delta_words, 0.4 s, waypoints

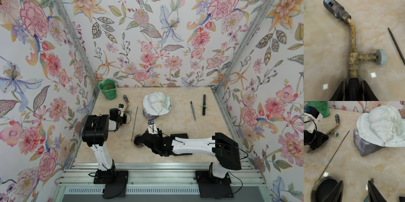R -8 743 377, -22 51 83, 96 -1 26, 37. L -233 886 576, 15 63 76, 98 0 -20, 25. Camera 901, 0 77 64, 100 0 0

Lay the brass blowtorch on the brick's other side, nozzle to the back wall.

R right 0 close 1 L right 1 tipaway 0 open 23
